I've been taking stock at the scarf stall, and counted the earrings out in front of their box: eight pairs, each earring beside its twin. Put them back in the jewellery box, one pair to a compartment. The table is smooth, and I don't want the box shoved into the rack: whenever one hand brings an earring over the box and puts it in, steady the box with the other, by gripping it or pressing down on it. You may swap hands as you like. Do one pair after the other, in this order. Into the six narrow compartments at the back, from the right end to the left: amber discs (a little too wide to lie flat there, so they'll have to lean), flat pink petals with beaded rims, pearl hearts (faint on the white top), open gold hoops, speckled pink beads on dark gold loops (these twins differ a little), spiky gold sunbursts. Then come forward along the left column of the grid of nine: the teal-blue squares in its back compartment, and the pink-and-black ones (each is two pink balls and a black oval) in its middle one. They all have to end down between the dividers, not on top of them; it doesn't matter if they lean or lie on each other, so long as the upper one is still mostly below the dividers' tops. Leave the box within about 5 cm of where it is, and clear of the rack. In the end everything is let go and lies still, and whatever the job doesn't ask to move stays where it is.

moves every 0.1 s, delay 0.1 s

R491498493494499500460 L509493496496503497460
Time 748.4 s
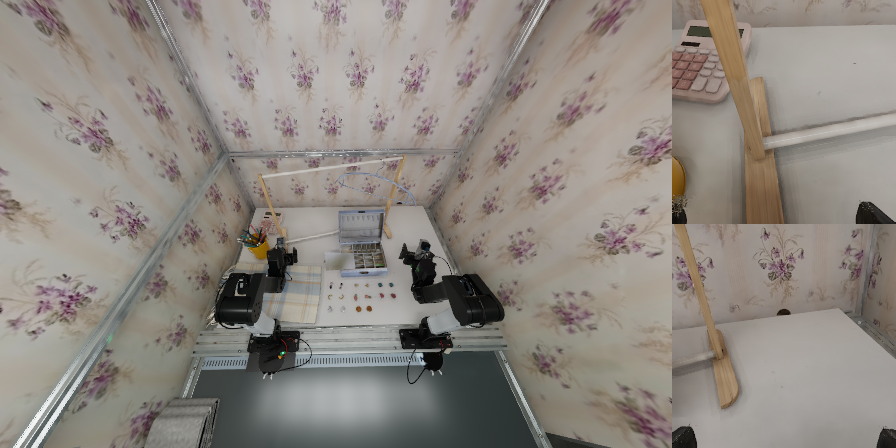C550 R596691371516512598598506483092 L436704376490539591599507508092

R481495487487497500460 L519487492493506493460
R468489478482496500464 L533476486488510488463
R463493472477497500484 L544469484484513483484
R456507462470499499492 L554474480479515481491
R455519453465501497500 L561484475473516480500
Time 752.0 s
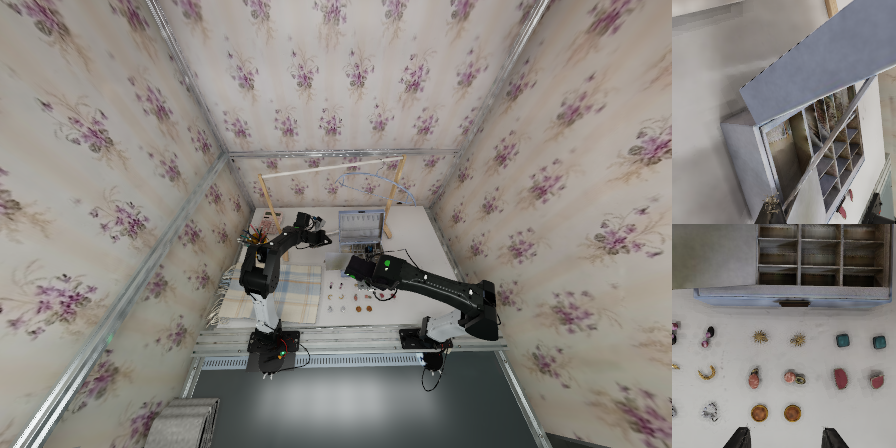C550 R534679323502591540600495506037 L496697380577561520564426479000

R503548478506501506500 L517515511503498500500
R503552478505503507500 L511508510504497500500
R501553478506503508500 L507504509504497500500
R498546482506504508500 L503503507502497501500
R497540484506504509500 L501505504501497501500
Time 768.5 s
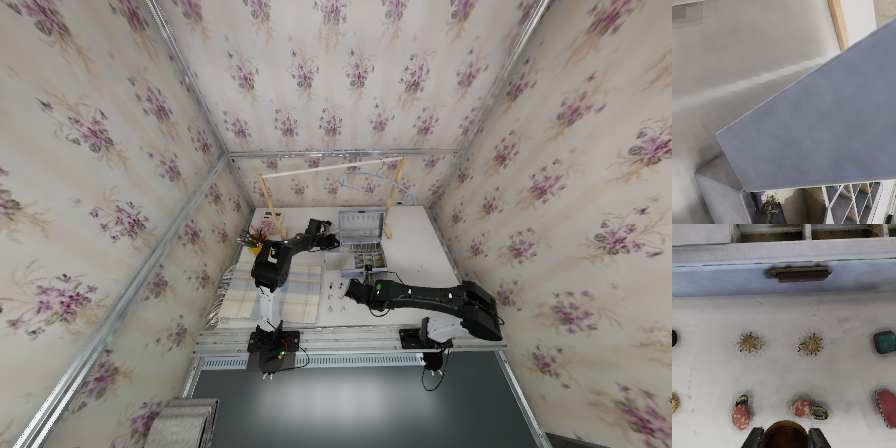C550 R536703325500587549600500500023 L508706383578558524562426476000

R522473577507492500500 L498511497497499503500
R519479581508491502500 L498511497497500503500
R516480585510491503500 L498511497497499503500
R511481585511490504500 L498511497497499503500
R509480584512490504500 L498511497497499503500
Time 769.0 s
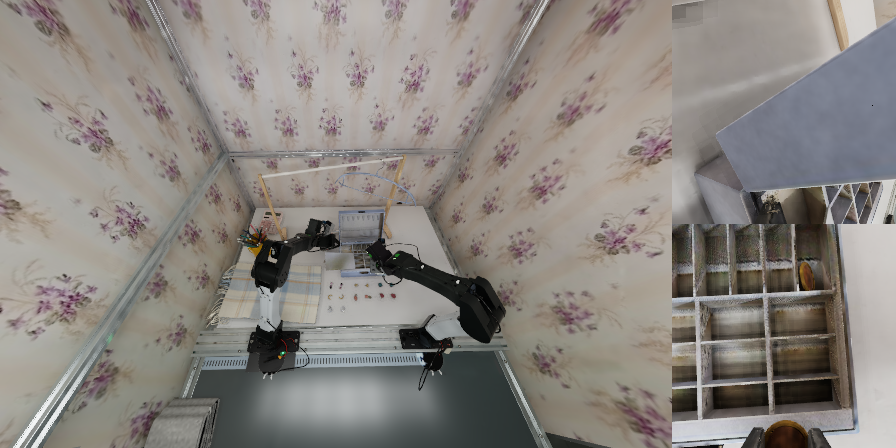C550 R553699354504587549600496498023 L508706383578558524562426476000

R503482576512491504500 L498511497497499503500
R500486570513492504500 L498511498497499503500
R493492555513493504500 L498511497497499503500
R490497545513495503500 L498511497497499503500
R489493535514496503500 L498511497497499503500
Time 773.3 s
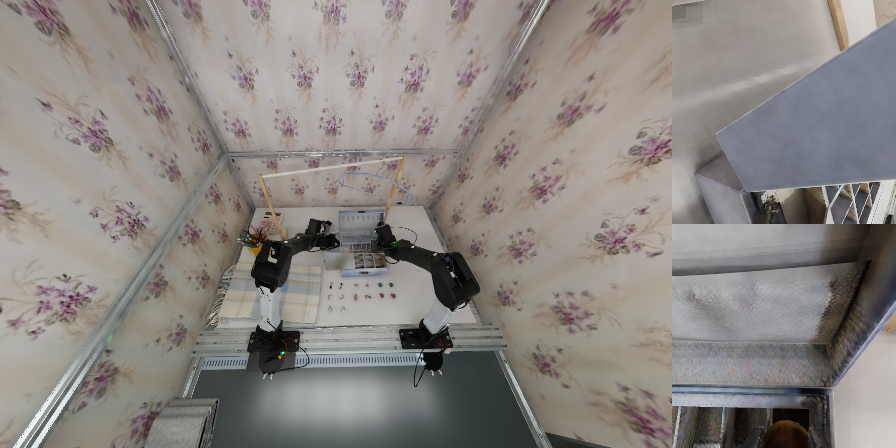C550 R557706384497578562600500506023 L508706383578558524562426476000

L498511497497499503500
L498511497497499503500
R500501498 L498511497497499503500
R500501498500499500514 L498511497497499503500
R500501498500499500508 L498511497497500503500
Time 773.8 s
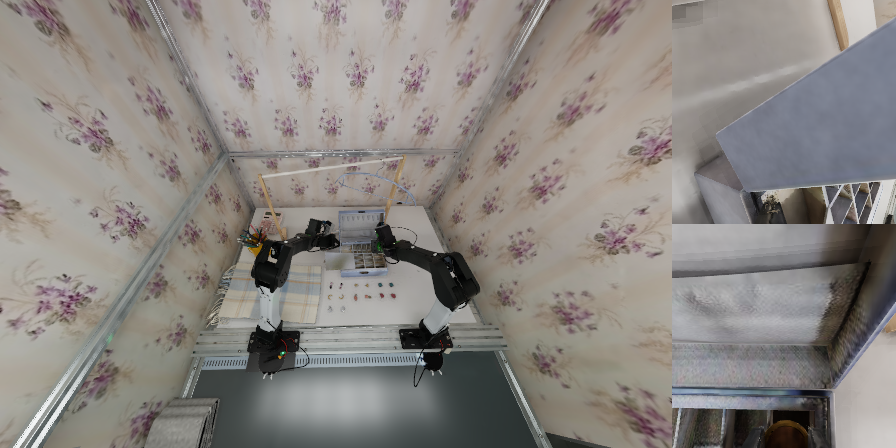C550 R557707384497578563600500506025 L508706383578558524562426476000

L498511497497499503500
L498511497497499503500
L498511497497499503500
L498511497497499503500
L498511497497499503500
R500491496 L498511497497499503500
R500482493 L498511497497499503500
R500472482 L498511497497499503500
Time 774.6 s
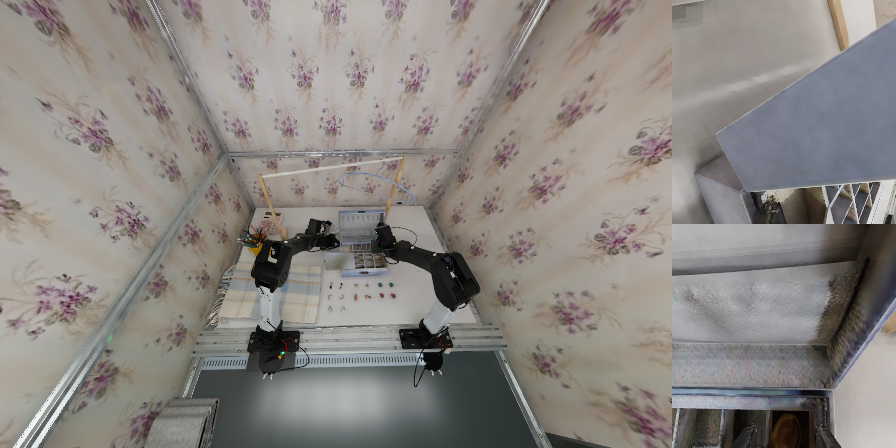C550 R557707383496578563600500506031 L508706383578558524562426476000

R499463473 L498511497497499503500
R498468455500501500500 L498511497497499503500
R497481439497501499500 L498511497497500503500
R499494426495502498500 L498511497497500503500
R502499422494504498500 L498511497497499503500
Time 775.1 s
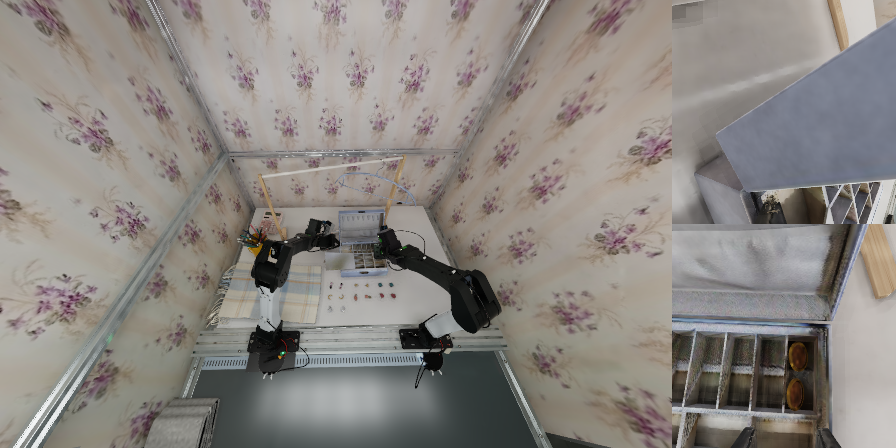C550 R555697368493579561600501510031 L508706383578558524562426476000

R504499422495505498500 L498511497497499503500
R506498423496506498500 L498511497497499503500
R508508429496507498500 L498511497497499503500
R510518434496508497500 L498511497497500503500
R512528449496510497500 L498511497497500503500
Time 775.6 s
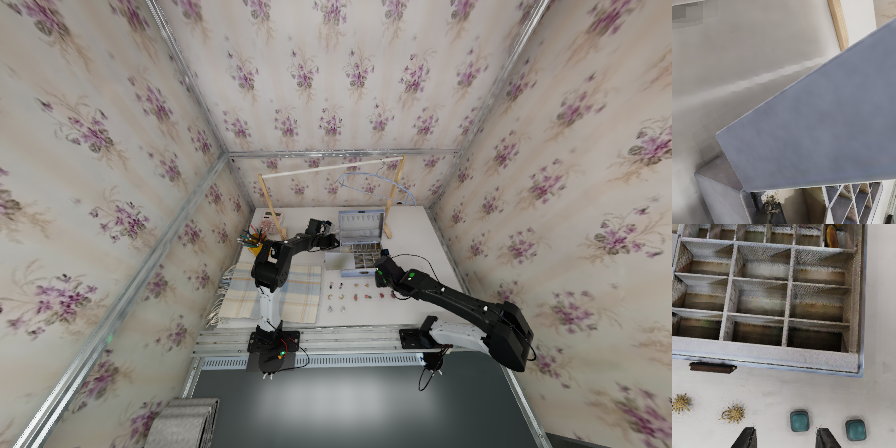C550 R552699336491583555599502514031 L508706383578558524562426476000

R512530461497510497500 L498511497497499503500
R511524475498510498500 L498511497497499503500
R507517483500509500500 L498511497497499503500
R504508492500507500500 L498511497497499503500
R503504497500506500500 L498511497497499503500
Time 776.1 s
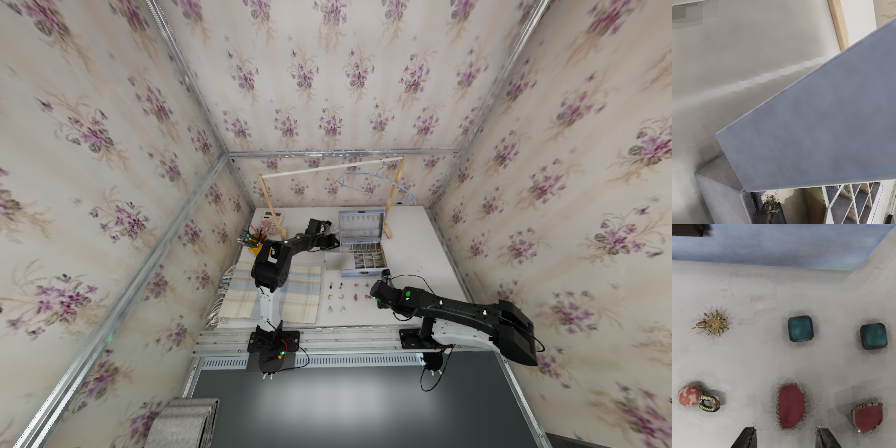C550 R554711319495588548600500510031 L508706383578558524562426476000

R502499502501505500500 L498511497497499503500
R501498502501503499500 L498511497497499503500
R501497502 L498511497497500503500
R501497502 L498511497497500503500
R501496502 L498511497497499503500
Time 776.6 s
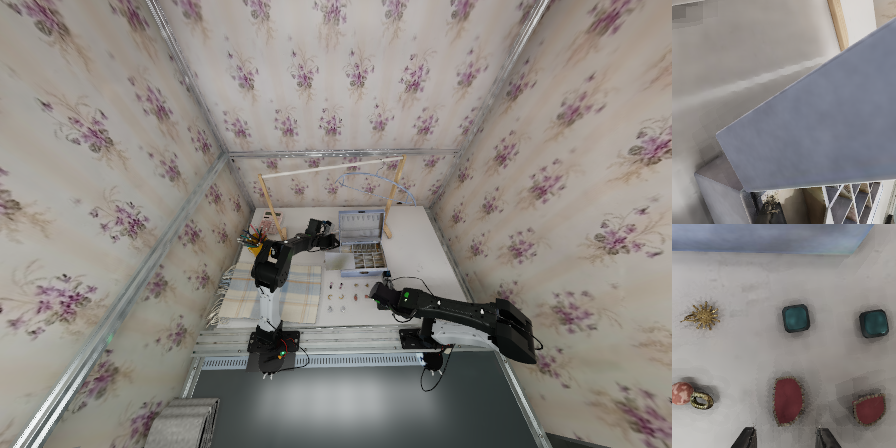C550 R555712319497588547600500507031 L508706383578558524562426476000

R501496502 L498511497497499503500
R501496502 L498511497497499503500
R500496503 L498511497497499503500
R499495503 L498511497497499503500
R499496503 L498511497497499503500
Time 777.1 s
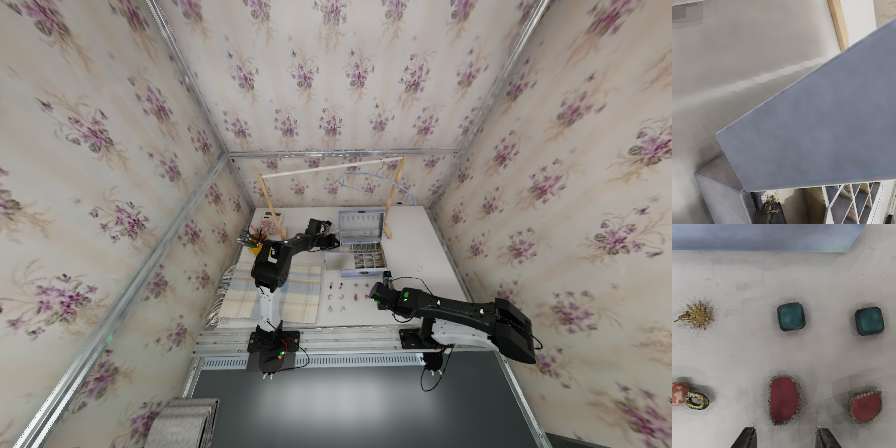C550 R555713318498588547600499505031 L508706383578558524562426476000

R499497502 L498511497497499503500
L498511497497499503500
L498511497497499503500
L498511497497499503500
R499502505500500501505 L498511497497499503500
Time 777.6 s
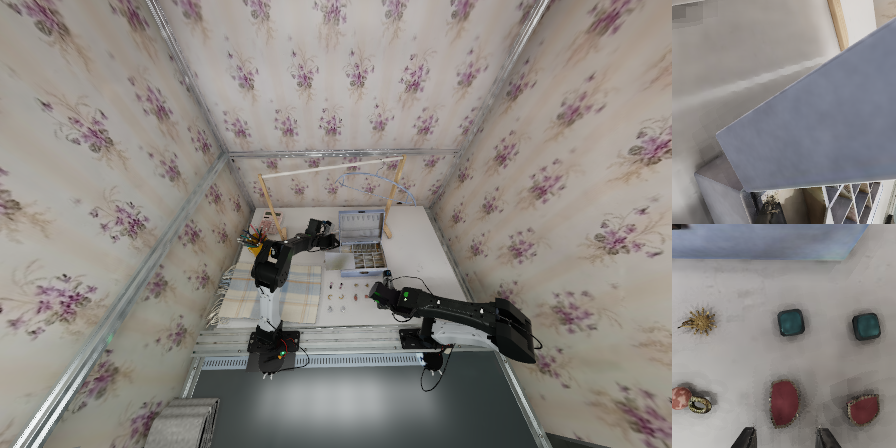C550 R555712319499588548600499505031 L508706383578558524562426476000

R499504509500500501505 L498511497497499503500
R498510511 L498511497497500503500
R497516510 L498511497497500503500
R497519506 L498511497497499503500
R498521502 L498511497497499503500
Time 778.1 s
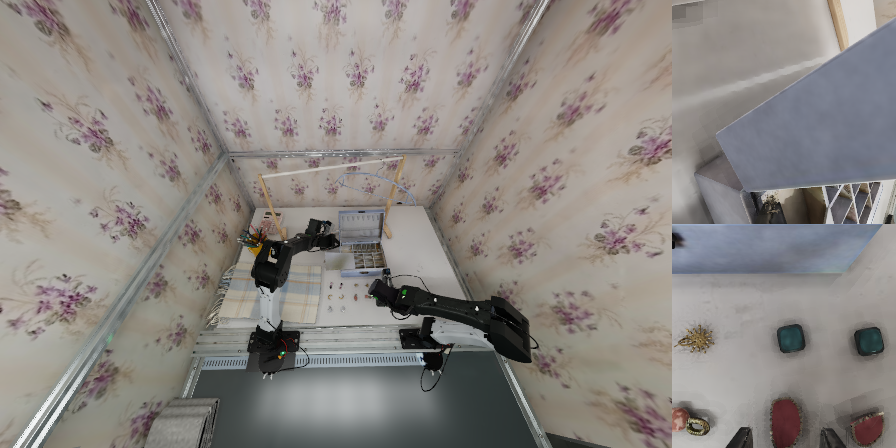C550 R555713322499587549600499503035 L508706383578558524562426476000

R498519500 L498511497497499503500
R498517500 L498511497497500503500
R499514499 L498511497497500503500
R499512499 L498511497497499503500
R500510498 L498511497497499503500
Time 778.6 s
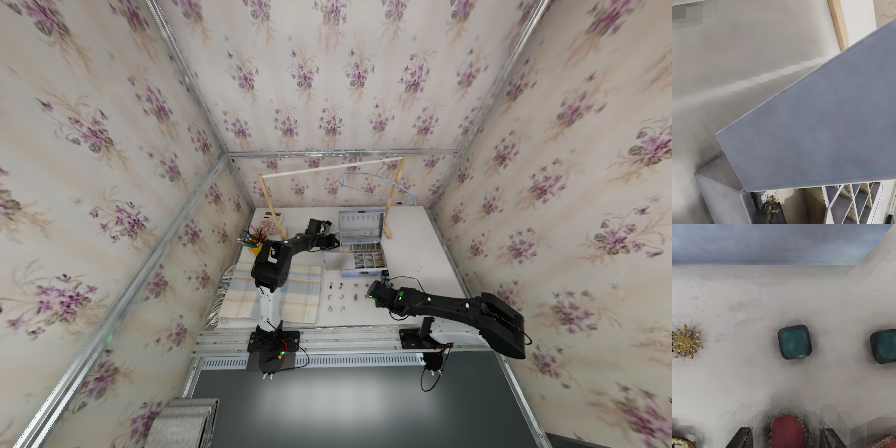C550 R554718323499587549600499504035 L508706383578558524562426476000

R501509498 L498511497497499503500
R502508497 L498511497497499503500
R502508497 L498511497497499503500
R502508497 L498511497497499503500
R502508497 L498511497497499503500
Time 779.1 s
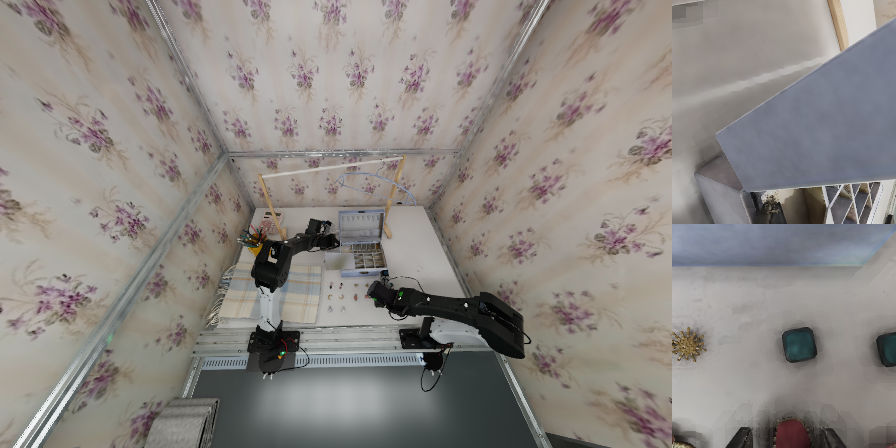C550 R554719323498587550600500504035 L508706383578558524562426476000

R502506497 L498511497497499503500
R500504498 L498511497497499503500
R499501499 L498511497497499503500
L498511497497500503500
L498511497497499503500
